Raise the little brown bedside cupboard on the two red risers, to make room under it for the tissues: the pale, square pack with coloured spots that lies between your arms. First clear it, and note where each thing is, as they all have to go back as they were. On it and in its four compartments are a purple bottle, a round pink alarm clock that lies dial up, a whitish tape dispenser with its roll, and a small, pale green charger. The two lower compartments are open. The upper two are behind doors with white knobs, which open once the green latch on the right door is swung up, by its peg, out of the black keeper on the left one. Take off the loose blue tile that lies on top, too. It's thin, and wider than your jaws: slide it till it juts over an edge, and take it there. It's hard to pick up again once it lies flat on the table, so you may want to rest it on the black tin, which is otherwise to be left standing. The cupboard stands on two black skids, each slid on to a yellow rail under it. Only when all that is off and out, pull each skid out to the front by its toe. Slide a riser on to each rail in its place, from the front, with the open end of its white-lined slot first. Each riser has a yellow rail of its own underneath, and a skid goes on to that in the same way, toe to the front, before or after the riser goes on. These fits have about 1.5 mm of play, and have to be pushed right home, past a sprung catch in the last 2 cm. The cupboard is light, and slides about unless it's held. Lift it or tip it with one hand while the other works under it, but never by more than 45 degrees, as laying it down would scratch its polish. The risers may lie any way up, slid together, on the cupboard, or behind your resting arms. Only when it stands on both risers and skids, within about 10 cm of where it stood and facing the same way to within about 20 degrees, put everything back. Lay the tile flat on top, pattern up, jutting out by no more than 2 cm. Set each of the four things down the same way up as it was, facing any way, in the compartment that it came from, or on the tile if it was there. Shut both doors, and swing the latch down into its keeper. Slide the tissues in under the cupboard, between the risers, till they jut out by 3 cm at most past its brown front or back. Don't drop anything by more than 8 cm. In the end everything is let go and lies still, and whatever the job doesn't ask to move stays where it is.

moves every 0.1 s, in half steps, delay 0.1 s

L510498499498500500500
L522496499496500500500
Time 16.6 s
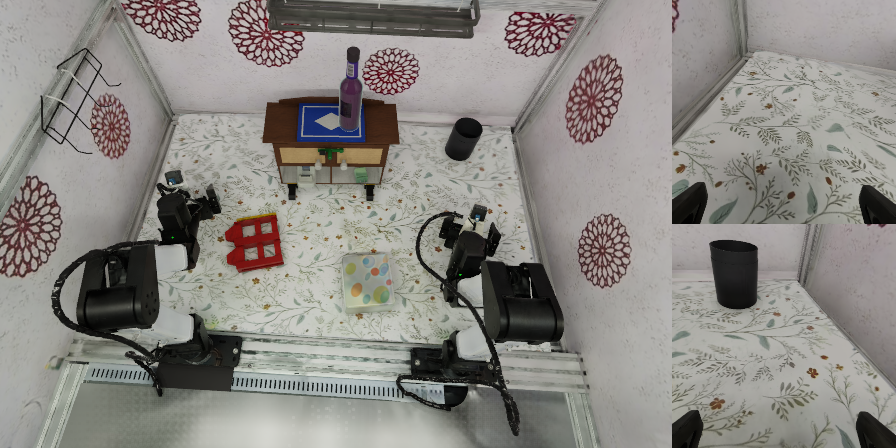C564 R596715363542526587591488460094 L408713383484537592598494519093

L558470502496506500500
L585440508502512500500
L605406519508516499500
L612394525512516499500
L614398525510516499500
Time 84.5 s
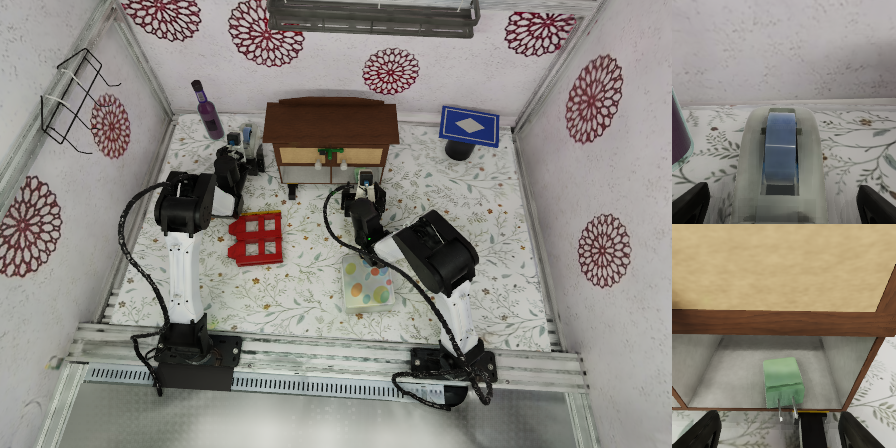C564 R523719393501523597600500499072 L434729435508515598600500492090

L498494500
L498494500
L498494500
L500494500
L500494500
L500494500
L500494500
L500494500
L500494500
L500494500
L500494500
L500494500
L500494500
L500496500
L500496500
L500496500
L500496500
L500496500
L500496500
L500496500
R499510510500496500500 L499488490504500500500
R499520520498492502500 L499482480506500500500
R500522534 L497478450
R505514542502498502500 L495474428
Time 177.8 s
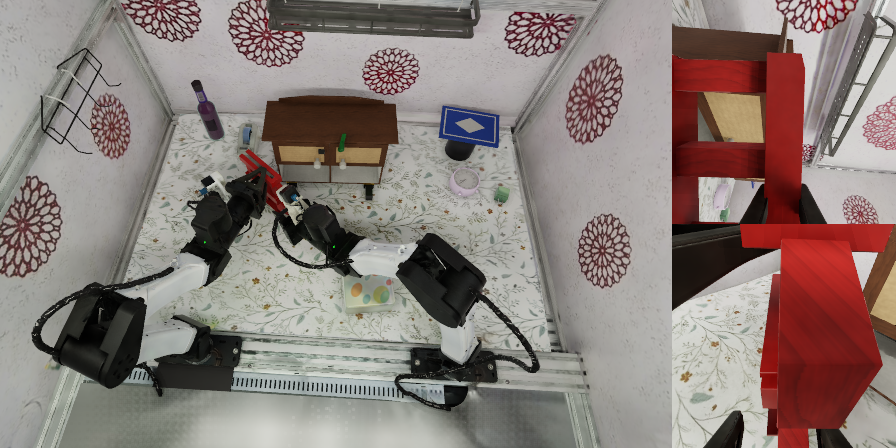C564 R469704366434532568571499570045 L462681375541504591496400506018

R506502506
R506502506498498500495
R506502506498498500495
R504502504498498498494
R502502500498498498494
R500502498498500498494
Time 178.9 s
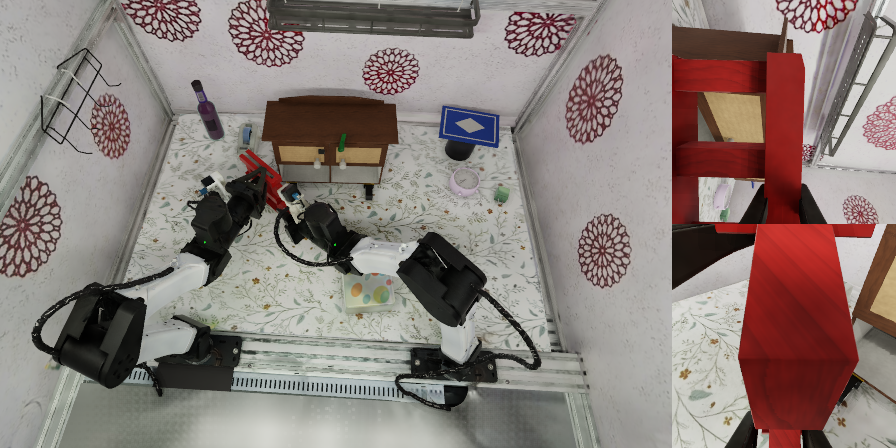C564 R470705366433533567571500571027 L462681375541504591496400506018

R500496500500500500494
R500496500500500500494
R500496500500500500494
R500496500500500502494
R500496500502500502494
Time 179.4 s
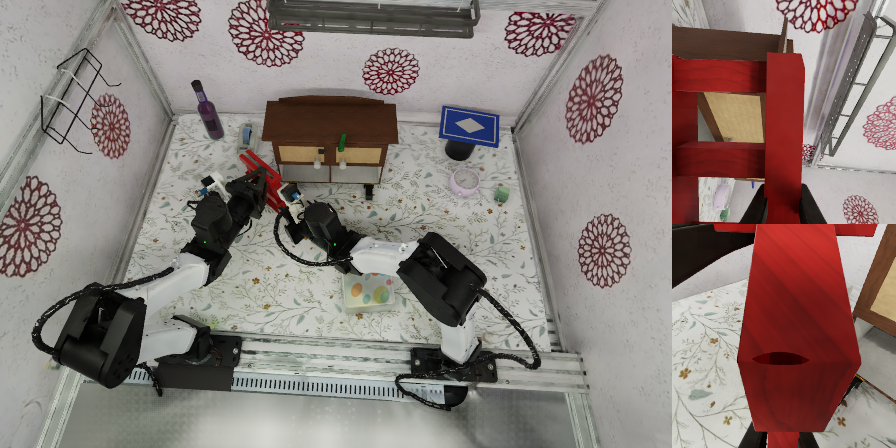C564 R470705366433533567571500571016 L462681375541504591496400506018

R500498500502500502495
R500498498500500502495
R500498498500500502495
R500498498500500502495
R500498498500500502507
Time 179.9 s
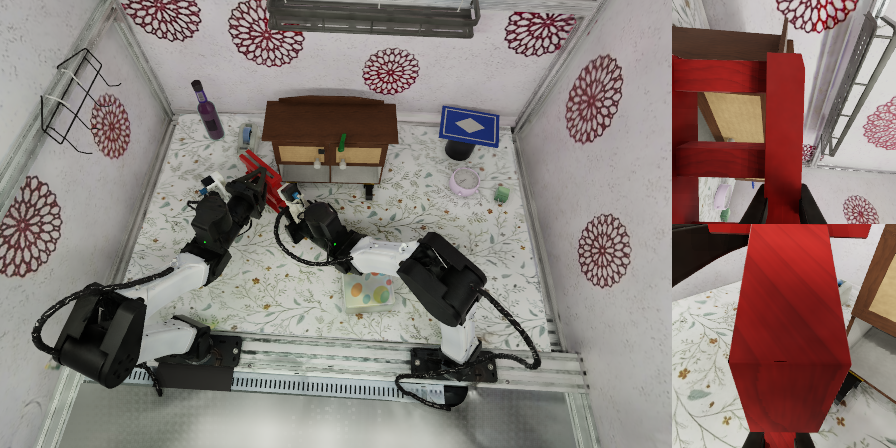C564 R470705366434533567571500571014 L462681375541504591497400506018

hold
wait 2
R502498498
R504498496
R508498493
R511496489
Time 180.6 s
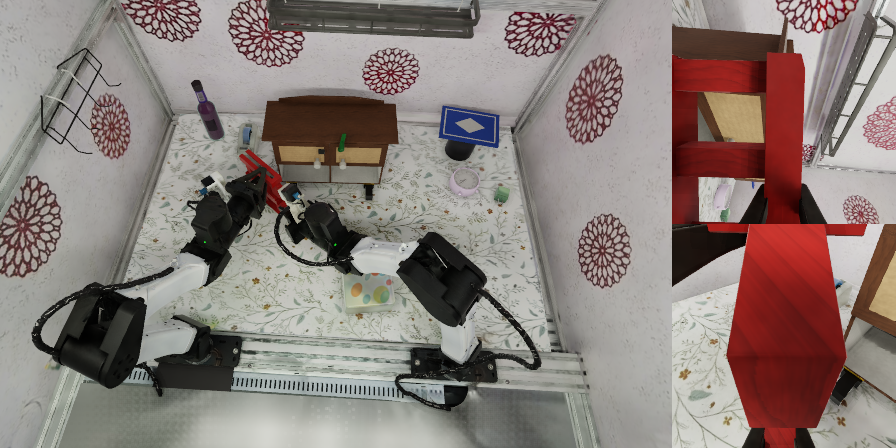C564 R470705366433533567571501570014 L462681375541504591497400506018

R517496485
R519496481
R521496479
R523494478
R526494474
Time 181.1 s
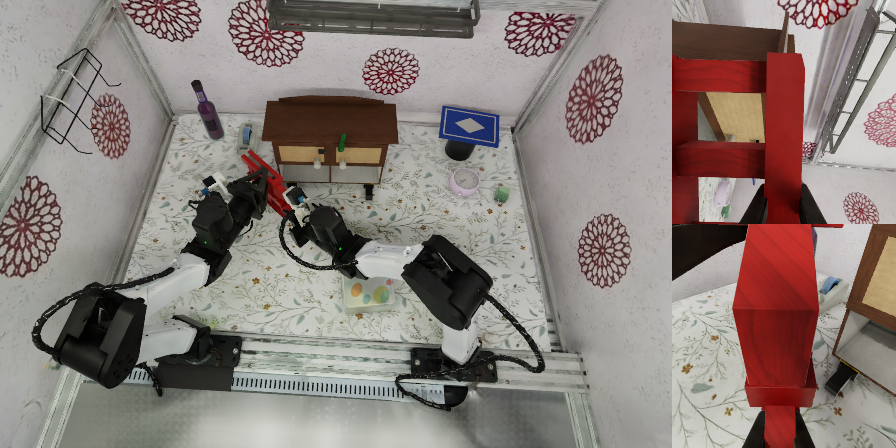C564 R473705364433532567571501570014 L463681375543504590497400506018

R532494470
R534494466
R532494466
R524494474
R521494479
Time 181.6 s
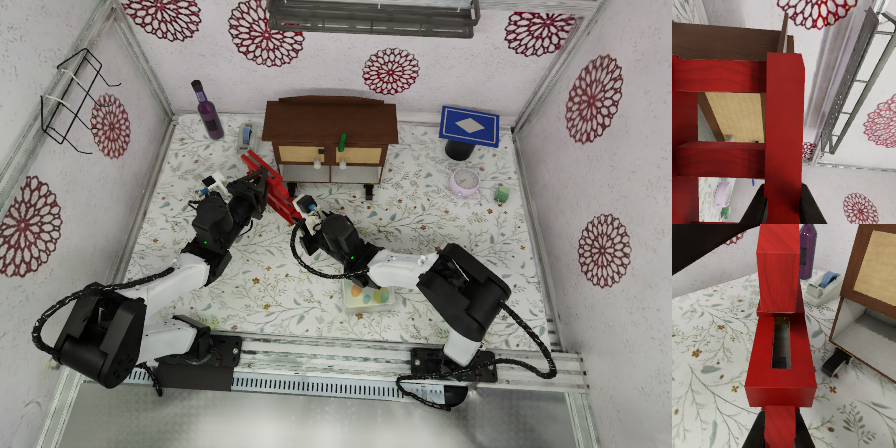C564 R479704358433533566571501571014 L462681375542504591497400506018

R517494481
R517496481
R515496481
R513496485
R513496485
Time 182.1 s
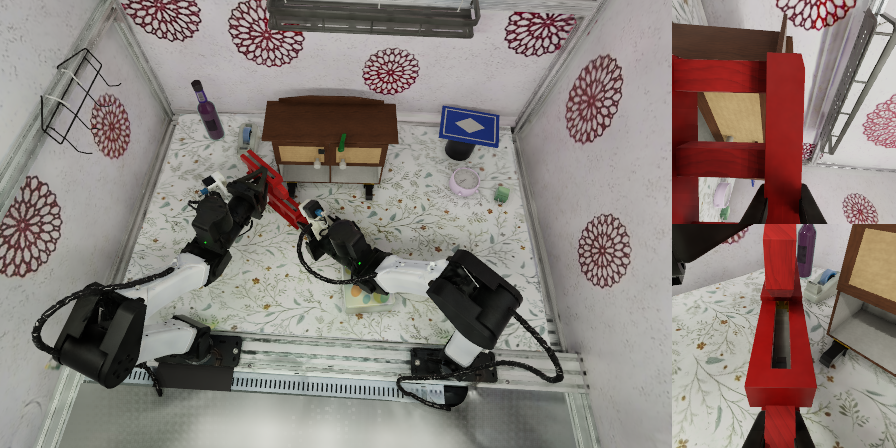C564 R483704355433532566570501571014 L462681375542503591496400505018

R513496485
R511496485
R507496489
R504496494
R504496496
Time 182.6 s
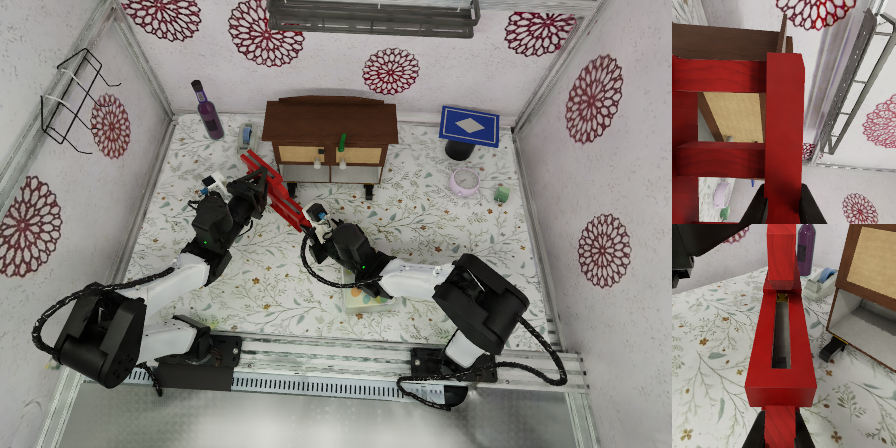C564 R484704353433532566570501571014 L462681375542503591496400505018

R502496496
R502496496
R502496498
hold
hold
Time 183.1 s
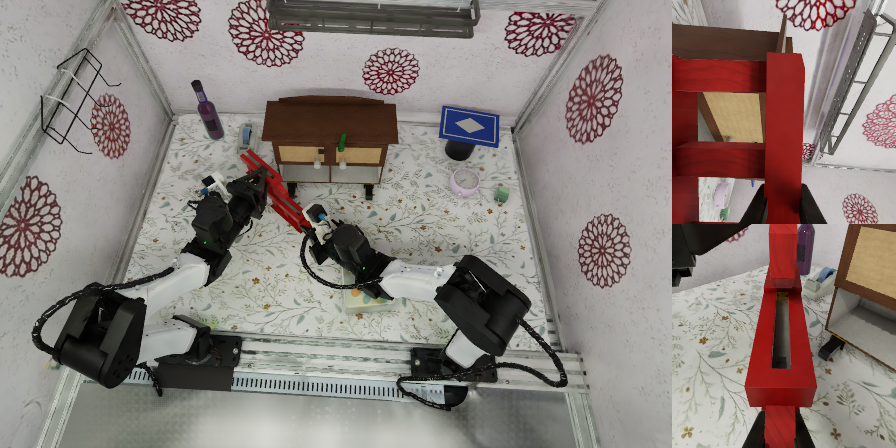C564 R485704353433533567571501571014 L462681375542503591496400505018

hold
hold
R502498498502500500490
R506498494
R515498485
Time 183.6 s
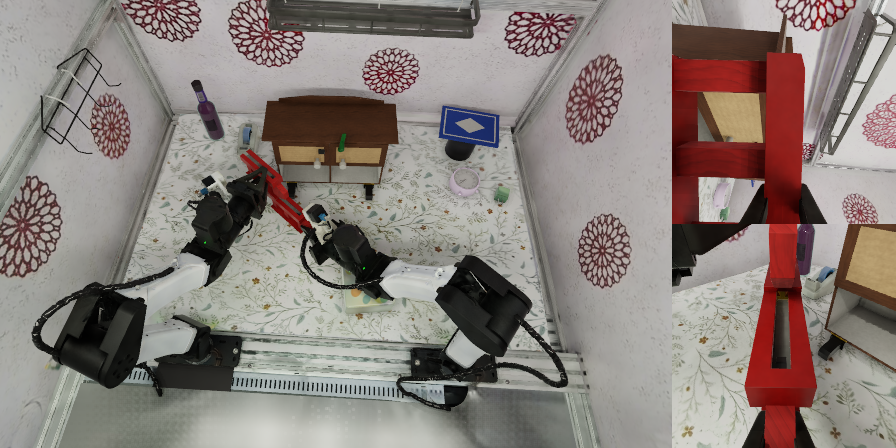C564 R485704352433533567571501571014 L462681375542503591496400505018

R525496478
R530496472
R532494468
R532494468
R534496468
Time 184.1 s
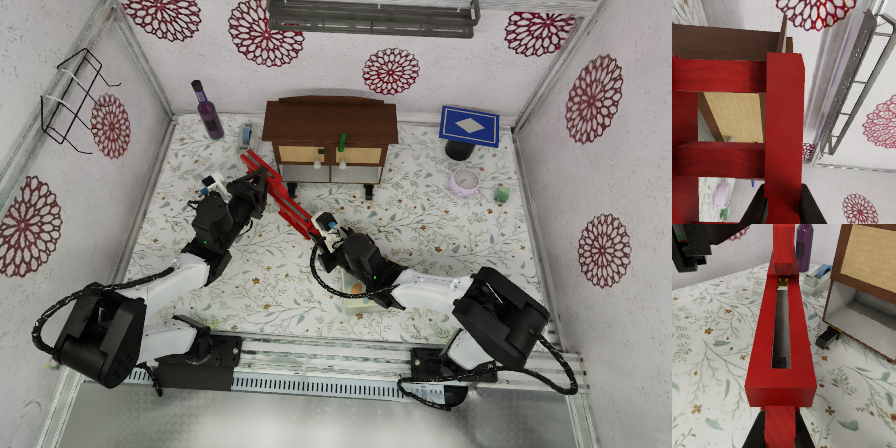C564 R491703347433533567571500571014 L462681375542503591496400505018

R528498476
R521500483
R509502491
R504506498
R502506500
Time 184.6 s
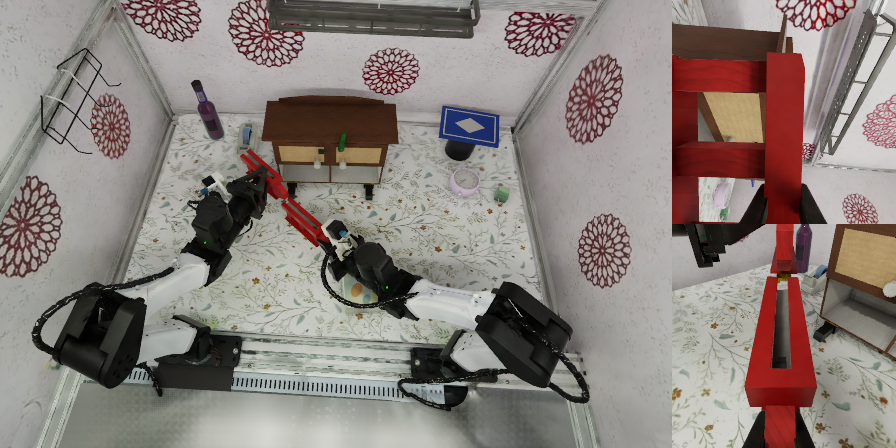C564 R495701342433532567571500571014 L462681375542503591496400505018

R502506502
R500506502
R500504502
R500504502
R500504502
R500504502
R500504502
R500504502
R500504500
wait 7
R512500505500504500490
R527500510500508500490
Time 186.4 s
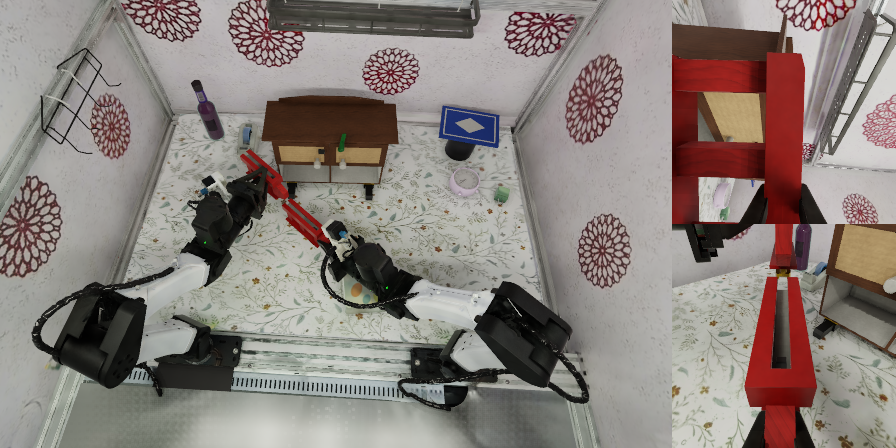C564 R495702342433533567571500571014 L462681375542503591496400505018

R564498524502518500490
R595492536502528502490
R619482548506538504490 L502498500504512500490
R628480550506540504490 L504494502510524499490
R629486548506540502490 L481510517512536501490
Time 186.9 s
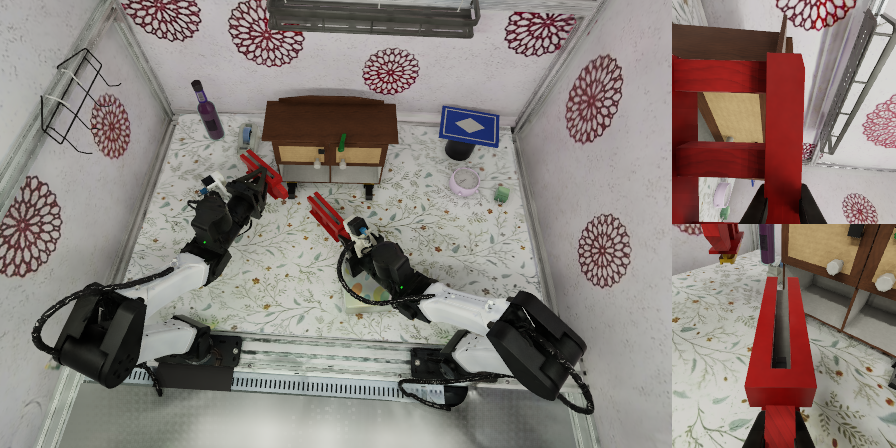C564 R508704346442533575579500561014 L462681375542503591496400505018

R631492547504540502490 L464528530516546505490
R627488546506538502490 L443550542512548507490
R623484546508536501490 L439554544515550509490
R618482550512532503490 L441544546518552507490
R610480555514530503490 L439540548520554507490
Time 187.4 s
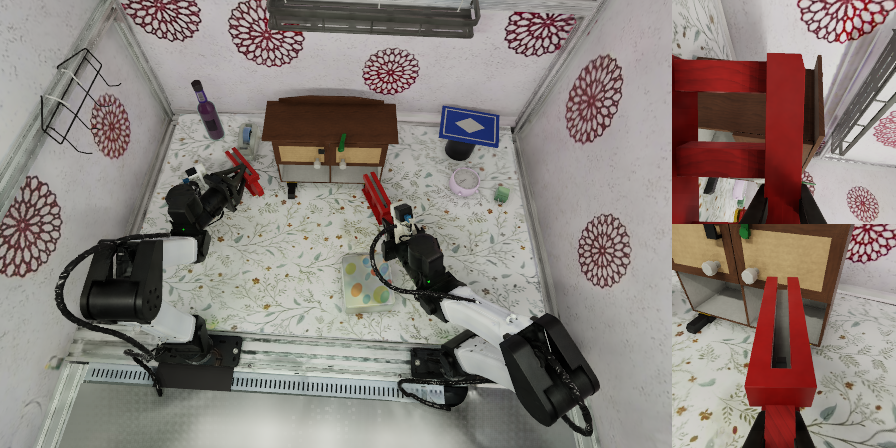C564 R539703358470530590595500531014 L445694387555506583496400509018

R599490568516526503490 L435544548518550507490
R589500576516522501490 L431548547517548509490
R582512587516520501490 L440550538515540509490
R576506595518518501490 L450554531511532507490
R558492590524514500490 L477556514508522505490
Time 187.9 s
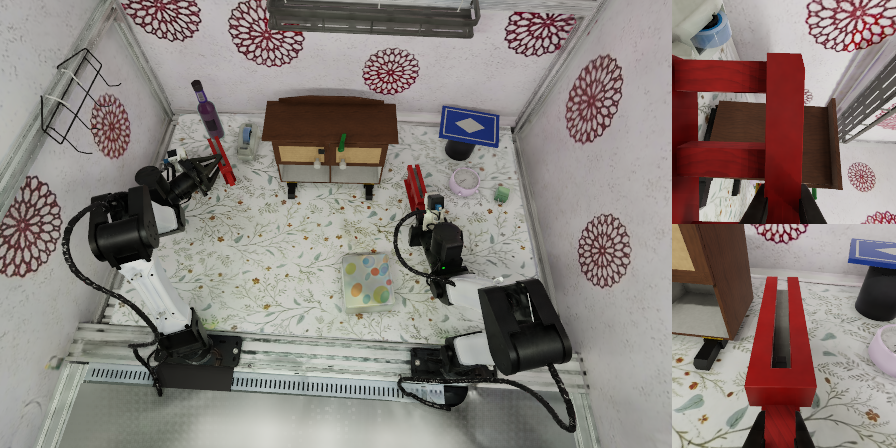C564 R562713370493533594600500508014 L425704403570501572499400503018

R545488579524510498490 L496556502504516504490
R523492553522504499490 L507550491502512504490
R512500533518500499490 L507542491502508502490
R503502520514498499490 L506526494502506502490
R501504514510496497490 L506518494502506502490
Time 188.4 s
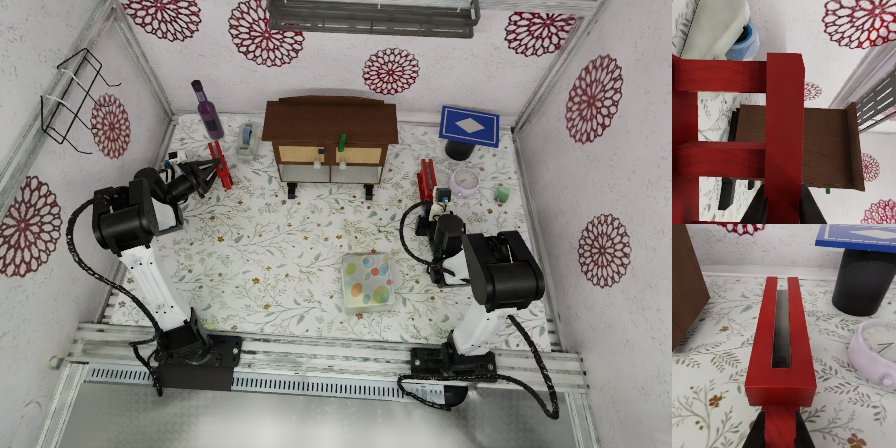C564 R569722379500531595600500500014 L423713405574501568499400503018

R499492512510496497490 L506512494502506502490
R499484512508496497490 L506512494
R501480510508496499490 L504512494
R499480510508496497490 L504514494
R501480510508496497490 L504514494
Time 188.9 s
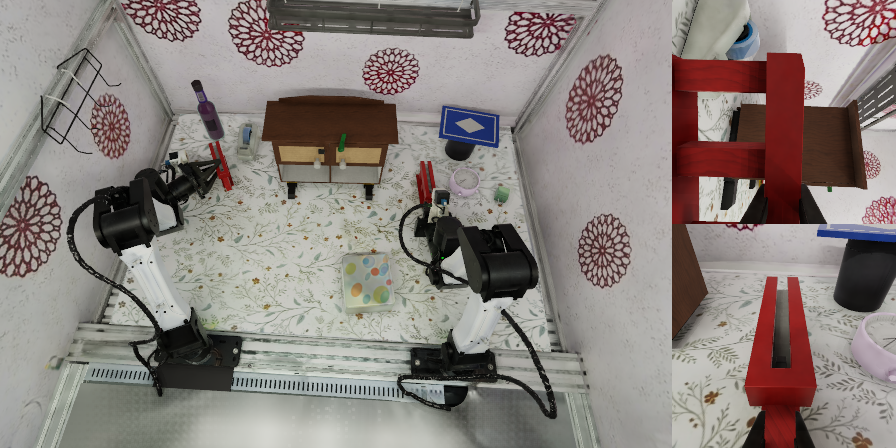C564 R569724380500530595600500500014 L423713405574501567500400502018

R499482510508498497490 L502510496
R501482510506498500490 L500504496
R499486508
R500490506
R500494502
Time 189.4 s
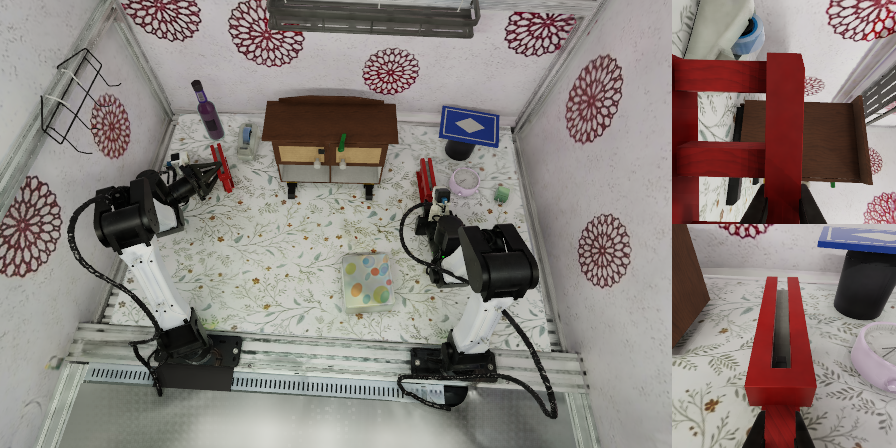C564 R569722381499528596600499501014 L423714404576501565500400501018

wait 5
R500500500 L502504500
R500502500 L502506500
R500506502502500500490 L500512500
R500508502504500500490 L500518500
R500520500 L502524500
R500534498498500500490 L500524500
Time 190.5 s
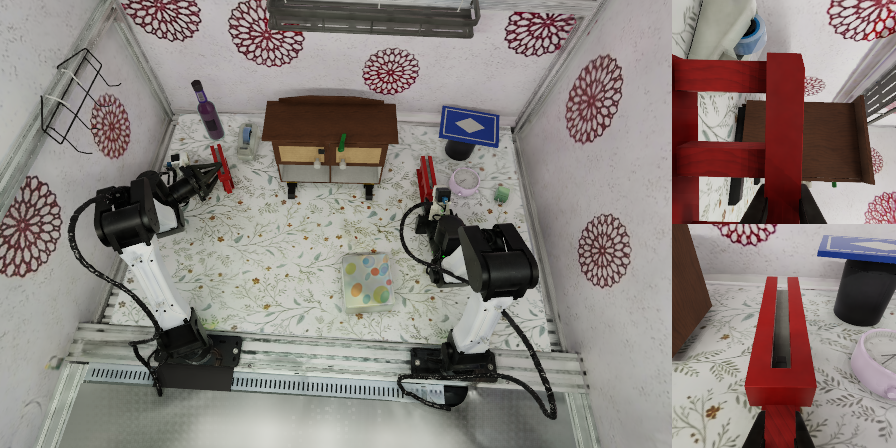C564 R569721381499525597600499502014 L423716404576501565500400501018

R500536496 L500518502
R500528496 L500512502
R500520498 L500506502
R500518498 L500504502
R500518496 L498504502
